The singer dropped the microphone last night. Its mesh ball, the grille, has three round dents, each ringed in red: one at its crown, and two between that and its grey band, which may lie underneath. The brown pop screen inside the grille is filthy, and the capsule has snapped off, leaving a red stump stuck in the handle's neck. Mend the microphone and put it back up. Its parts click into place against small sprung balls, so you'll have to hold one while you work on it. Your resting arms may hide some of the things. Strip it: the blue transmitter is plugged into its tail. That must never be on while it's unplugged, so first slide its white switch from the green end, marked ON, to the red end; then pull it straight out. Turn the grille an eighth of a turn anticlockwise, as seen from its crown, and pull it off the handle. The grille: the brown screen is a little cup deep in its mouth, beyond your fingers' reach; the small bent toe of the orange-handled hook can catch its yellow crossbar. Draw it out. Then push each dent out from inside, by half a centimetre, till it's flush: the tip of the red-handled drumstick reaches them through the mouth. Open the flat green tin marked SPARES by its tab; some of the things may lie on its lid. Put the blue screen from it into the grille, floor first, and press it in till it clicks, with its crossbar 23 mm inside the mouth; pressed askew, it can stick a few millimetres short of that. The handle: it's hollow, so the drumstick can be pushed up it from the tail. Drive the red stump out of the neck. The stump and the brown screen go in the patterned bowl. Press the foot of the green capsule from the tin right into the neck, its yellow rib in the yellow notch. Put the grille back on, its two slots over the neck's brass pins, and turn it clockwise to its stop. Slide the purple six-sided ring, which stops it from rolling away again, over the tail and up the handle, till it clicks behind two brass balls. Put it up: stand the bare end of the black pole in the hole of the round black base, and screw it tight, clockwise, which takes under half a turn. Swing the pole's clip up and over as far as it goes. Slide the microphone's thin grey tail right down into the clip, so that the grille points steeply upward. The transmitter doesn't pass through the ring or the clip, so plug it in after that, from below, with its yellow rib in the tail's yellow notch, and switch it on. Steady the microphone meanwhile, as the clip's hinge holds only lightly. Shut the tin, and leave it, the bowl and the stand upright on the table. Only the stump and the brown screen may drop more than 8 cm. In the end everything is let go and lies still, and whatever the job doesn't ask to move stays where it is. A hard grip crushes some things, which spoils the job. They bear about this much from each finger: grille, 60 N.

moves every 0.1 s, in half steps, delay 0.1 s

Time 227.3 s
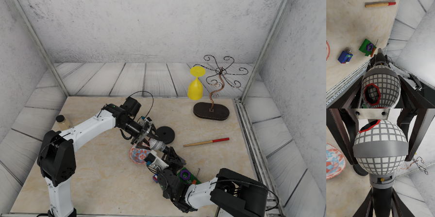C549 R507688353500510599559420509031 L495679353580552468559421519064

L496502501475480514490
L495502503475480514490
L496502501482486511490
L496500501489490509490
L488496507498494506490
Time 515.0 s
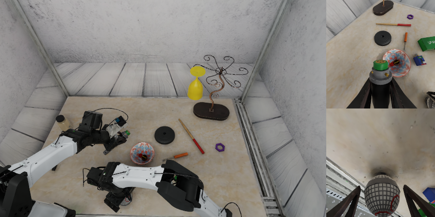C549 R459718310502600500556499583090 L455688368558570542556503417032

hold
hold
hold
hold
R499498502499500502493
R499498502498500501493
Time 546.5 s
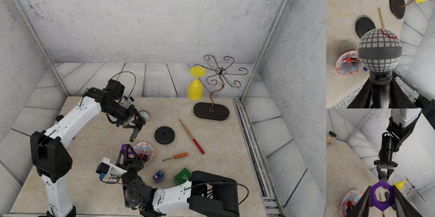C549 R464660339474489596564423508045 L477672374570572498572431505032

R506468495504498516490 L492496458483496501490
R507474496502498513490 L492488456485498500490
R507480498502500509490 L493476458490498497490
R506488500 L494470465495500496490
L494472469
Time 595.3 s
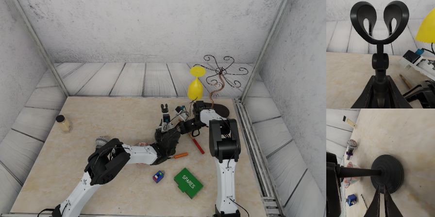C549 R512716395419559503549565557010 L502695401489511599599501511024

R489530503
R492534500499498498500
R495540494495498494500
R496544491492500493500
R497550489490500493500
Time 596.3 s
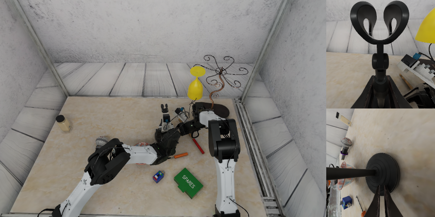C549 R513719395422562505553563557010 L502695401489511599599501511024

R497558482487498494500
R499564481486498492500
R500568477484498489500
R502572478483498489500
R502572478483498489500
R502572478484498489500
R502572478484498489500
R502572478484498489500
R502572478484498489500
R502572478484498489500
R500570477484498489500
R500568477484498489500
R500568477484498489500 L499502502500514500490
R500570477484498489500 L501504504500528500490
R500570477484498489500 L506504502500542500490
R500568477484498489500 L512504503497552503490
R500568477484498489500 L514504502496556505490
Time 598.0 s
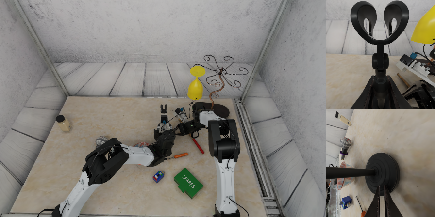C549 R513719395422562505553562557009 L502695400500509600600498500024

R500570477484498489500 L516502503496558507490
R500570477484498489500 L516502501498558508490
R500568477484498489500 L517502499498558508490
R500570477484498491500 L516502496498558506490
R500570477484498489500 L514500496498558506490
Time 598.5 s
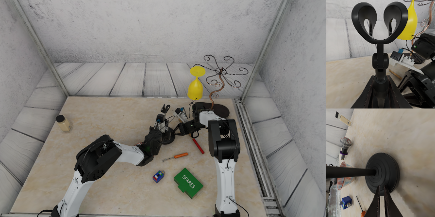C549 R513719395422562505553562557009 L504695401535510593594498465024

R500570477484498489500 L512500493498558506490
R500570477484498489500 L513500491498558506490
R500570477484498489500 L512502489498558506490
R500570477484498489500 L510502486498558506490
R500568477484498491500 L509502484500558508490
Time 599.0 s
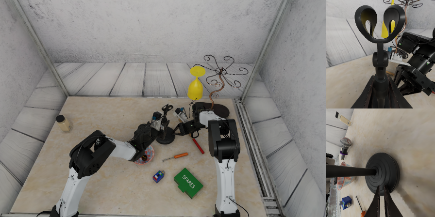C549 R513719395422562505553562557009 L505695401561510579579497439024

R500570477484498491500 L509502482500558508490
R500568477484498489500 L509502482500558506490
R502568478484500489500 L511502483500558506490
R504568478485500487500 L511502483501554504490
R504568478485500487500 L512502481499552504490
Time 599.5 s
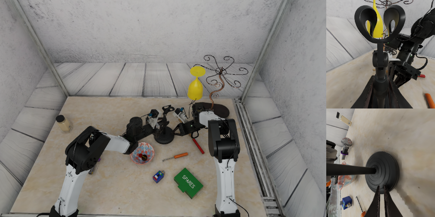C549 R512720395421562504553563557009 L505695400582510556556498417024

R504568478485500487500 L513502479499550504490
R504568478484500489500 L513502479499550504490
R504568478484500489500 L512502474498550501490
R504566478484500489500 L512502472498550501490
R504566478484500489500 L510502472498550501490
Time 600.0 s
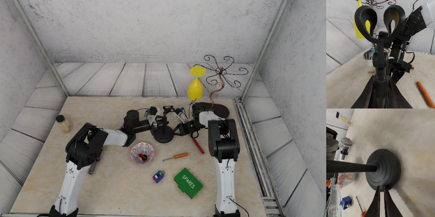C549 R512720395422562504553563557009 L506695400593510534534499406024

R504566478484500489500 L511502470498550501490
R504566478484500489500 L509502469495550503490
R504566478484500489500 L507504469495552503490
R504566478484500489500 L505504468495552503490
R504566478484500489500 L503502468494552500490
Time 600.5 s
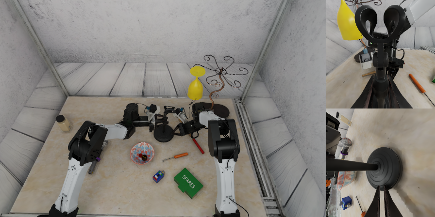C549 R512720395422562504553563557009 L507695400599511511511500401024

R504566478484500489500 L502504465493552502490
R504566478484500489500 L501504463493552502490
R504566478484500489500 L501504463491540502490
R504566478484500489500 L500504465489528501490
R504566478484500489500 L498504464489522501490
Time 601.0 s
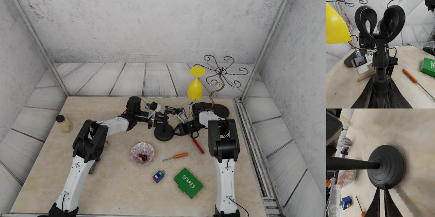C549 R512720395422562504553563557009 L507695400599512490490503401024

R504566478484500489500 L498504466487520500490
R504566478484500489500 L497504468487518500490
R504566480484500489500 L499504468487518500490
R504566480485500487500 L498504470488516499490
R504566480487500488500 L500502473488514499490
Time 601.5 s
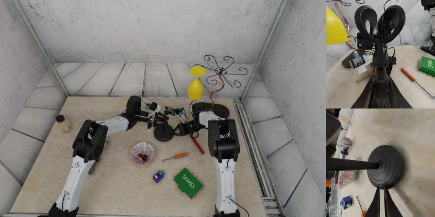C549 R512720394421562504553564557009 L507695399598512487487503401024

R505566483487500488500 L501504475488512499490
R505566483487500488500 L501504475490512499490
R506566481487500488500 L504502480492510500490
R505566483487500488500 L505502483492506500490
R505566483487500488500 L506502487494504500490
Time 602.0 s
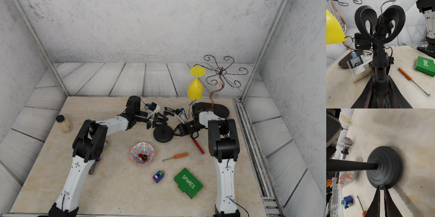C549 R512720394421562503552564556009 L506695397598511484484501401024

R506566485487500488500 L506502487494504500490
R506566485487500488500 L505504489496504501490
R506566485489500488500 L507504492
R506566485489500486500 L506504493
R506566485489500486500 L507504496
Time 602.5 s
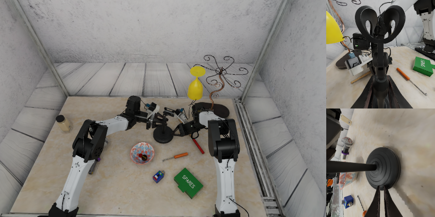C549 R512720394421562502552565555009 L506695396598510481481499402024

R506566487489500486500 L507504496
R506566487489500486500 L507504496
R506566487489500486500 L503502503500498500490
R506566487489500486500 L502500509504496501490
R506566487489500486500 L502500509
R506566487489500486500 L502500507504496501524
R506566487489500486500 L502500509504496501524
R506566485489500486500 L500498515508494500517
R506566487489500486500 L489486538520484497500
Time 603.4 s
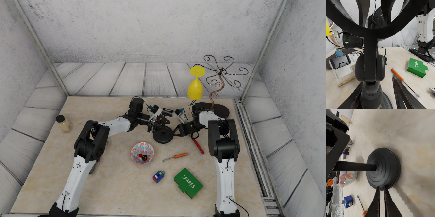C549 R512720394421562503552565555009 L509698391596510474475490404047

R506566485489500488500 L481476551524482497500
R505564485489500488500 L481476551524480495500
R505564485489500488500 L487476544524482497500
R506564485489500488500 L495478532520486495500
R506564485489500488500 L501480517515492498500
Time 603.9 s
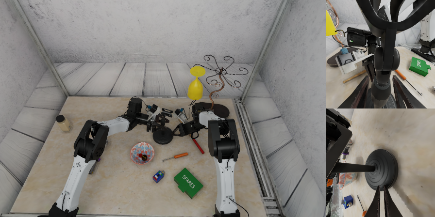C549 R512720394421562503552565556009 L506698394597511479480493402047

R506564485489500488500 L504482507511496499500
R505564485489500488500 L503484503
R505564485489500488500 L502484501
R506564485489500488500 L502482499
R506564485489500488500 L503482497
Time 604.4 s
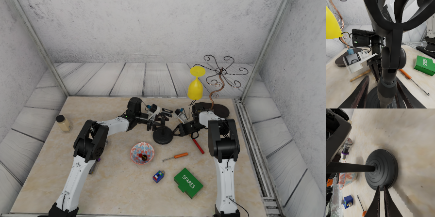C549 R512720394421562503552565556009 L506698396598512483483499402047

R505564485489500488500 L503482497
R506564485489500488500 L501486498
R506564485489500488500 L500492500
R506564485489500488500
R506564485489500488500
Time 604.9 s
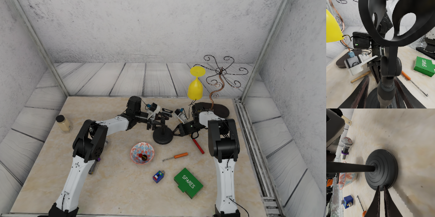C549 R512720394421562503552565556009 L506696396598512483483499401047

R505564485489500488500
R505564485489500488500
R508554488491500489500 L502502499499488498500
R509542492492500491500 L505502497499472498500
R508532494494500492500 L504504501498458499500
R506522495495500494500 L506496508501452498500
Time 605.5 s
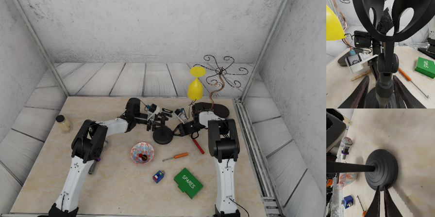C549 R512720394421562503552565556009 L506697395599512489489497401047

R504512499 L506484521506446495500
R506500502499500498500 L501484525506444495500
R499492504501500498500 L496488528506442495500
R494484505502500501500 L494490527503440497500
R484480512505498504500 L493492525503440497500
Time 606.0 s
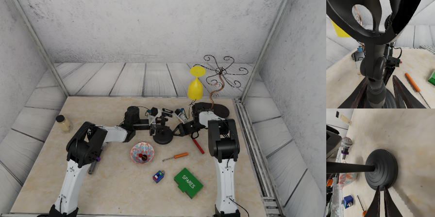C549 R512720394421562503553565555009 L507697395598514517518499402047

R473480519507498506500 L491492524502440494500
R466478523506496508500 L488494526502440494500
R459478526507496510500 L486496525502440494500
R466488523505496512500 L483498524501438496500
R477498516503498511500 L481498522501438496500
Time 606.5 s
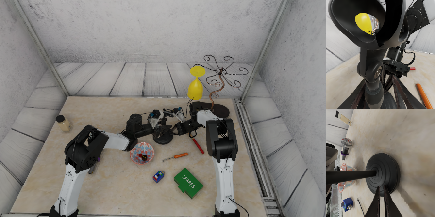C549 R509719395422562503552563557009 L508696397587514547547501412047

R486506511500498508500 L479500521501438496500
R491514504498500506500 L475502520501438496500
R494522500496500501500 L474504517499452496500
R497530497494500498500 L475504514499468496500
R498538493493500496500 L476504510499480496500
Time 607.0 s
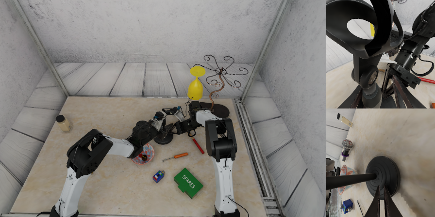C549 R508719397421561503552564557009 L508696399570513571571503430047

R501544490491500495500 L482504505499488496500
R501544490491500495500 L485506502497492495500
R501550488490500493500 L485504500497494495500
R504554487488500492500 L490504499499496496500
R505558485486500490500 L494498498
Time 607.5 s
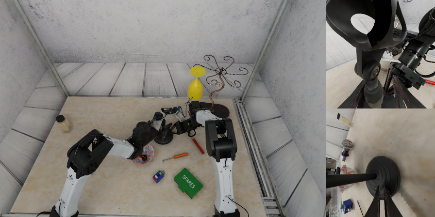C549 R508719397421561503552564557009 L506697400566514574575502433047

R507564483486502490500 L498496499
R508568481485502487500
R510574480483502487500
R510574480483502487500
R510572480483502487500
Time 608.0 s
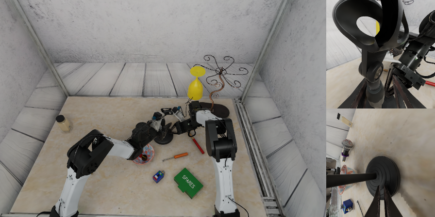C549 R508719397421561503552564557009 L506696400565512575575501434047

R510572480483502487500
R510572480483502487500
R510572480485502487500
R509572482485502487500
R510572480485502487500
R510572480483502487500
R510574480483502487500 L494502500
R510572480483502487500 L489502501
R510572480483502487500 L485500502
R510572480483502487500 L480494505
R510572480485502487500 L478488504
R509572482485502487500 L482484503
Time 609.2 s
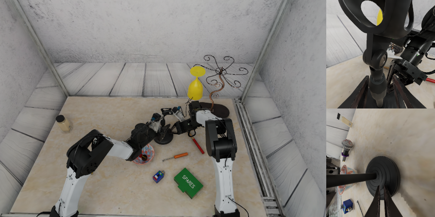C549 R508719397421561503552564557009 L503698399565514575576501435047

R510572480483502487500 L491484502
R510572480483502487500 L498484501
R510572480483502487500 L499488502
R510572480485502487500 L499490502
R510572480485502487500 L499490502
R510572480483502487500 L497490503
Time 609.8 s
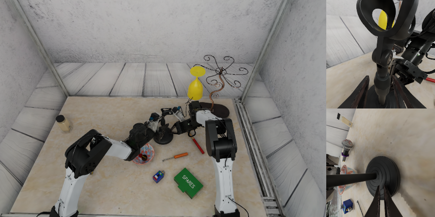C549 R508719397421561503552564557009 L502697399565513575576501435047

R510572480483502487500 L497492503
R510572480483502487500 L499494502
R510572480483502487500
R510572480485502487500
R509572482485502487500
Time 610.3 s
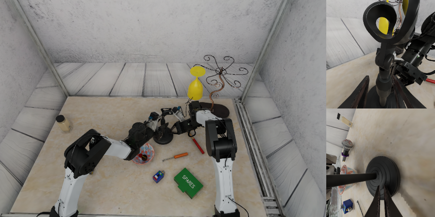C549 R508719397421561503552564557009 L502696400565512575576501434047

R510572480485502487500 L502500501500498500463
R510572480483502487500 L502500501500498500463
R510572480483502487500 L500500500500498500481
R510572480483502487500 L499500502500498500487
R510572480483502487500 L499502502500498500487
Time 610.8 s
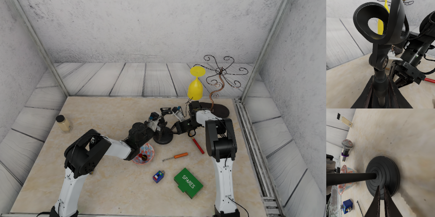C549 R508719397421561503552564557009 L502696399566512574575501434025

R510572480485502487500 L499500502500498500487
R510572480485502487500
R510572480483502487500
R511572478483502487500
R510572480483502487500
R510572480483502487500
R510572480483502487500
R510572480483502487500
R510572480485502487500
R509572482485502487500 L500502500500508500490
R510572480485502487500 L502502499500520500490
R510572480483502487500 L502502499498528499490
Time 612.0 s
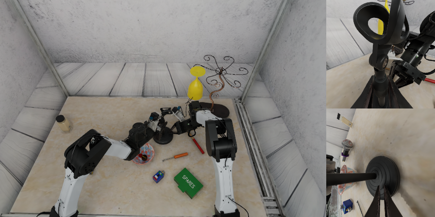C549 R508719397421561503552564557009 L502696399566512574575501434025

R511572478483502487500 L503502497498534499490
R511572478483502487500 L506502495500538500490
R511572478484502485500 L510502493500540500490
R511570478484502485500 L514502489500542500490
R513570479484502485500 L516502488501544498490
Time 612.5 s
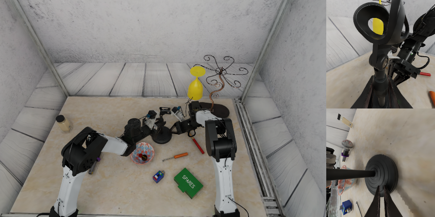C549 R508719397421561504552564557009 L501696400576513563564501423025

R511570478484502485500 L517502484501546496490
R511568476483502487500 L518502482501548496490
R511568476483502487500 L521502479501548496490
R511568476483502487500 L522502475501550496490
R511568476481502486500 L522502473499550496490
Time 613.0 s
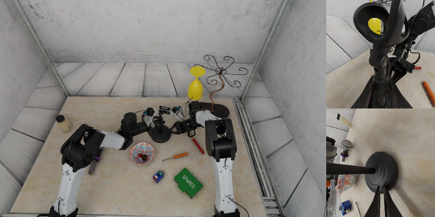C549 R508720397421561504552563558009 L500696401588513546547501411025

R511568476481502486500 L522502469499552496490
R511566476481502486500 L523502465499554496490
R511566476481502486500 L521502464499554498490
R511566476481502486500 L520502462499556498490
R511566476481500486500 L521502458497556497490
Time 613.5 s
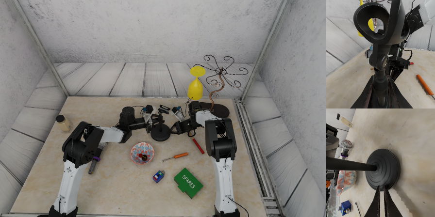C549 R508720397421561504552563558009 L501696402594513531531501405025

R511566476481502486500 L519504456497558497490
R511566476483502487500 L518504453495558496490
R511566476483500487500 L517504451495558496490
R511566476483500487500 L515504448495560496490
R511566476483502487500 L514504446493560496490
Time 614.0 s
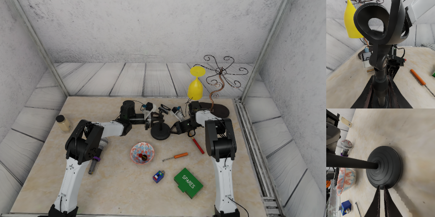C549 R508720397421561504552563557009 L501696403599514510509502400025

R511566476483500487500 L514504444493562496490
R511566476483500487500 L513506443491552495490
R511566476483500487500 L511506443491542495490
R511566476483500487500 L509506442490534493490
R511566476483500487500 L508506446487532494490
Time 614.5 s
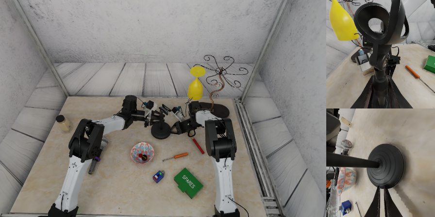C549 R508720397421561504552563557009 L502696403599515497496505400025

R511566476483500487500 L508506446487532494490
R511566476483500487500 L508506446487530494490
R511566478485500487500 L500500500500500500490
R511566478486500485500 L500500500
R511566478486500485500
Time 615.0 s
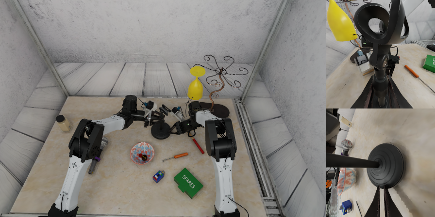C549 R508720397421561503552564557009 L502695402599514496495505400025

R511566478486500485500
R511554483487502488500 L498502501496500499490
R512542487488502490500 L494502505491500495490
R512530489490502491500 L491502508489502495490
R509520490492502493500 L491504510486502492490
R511520491492502493500 L491502508490504493490
R508512494493502494500 L493500504493504494490
R507504496495502494500 L495500503495502496490
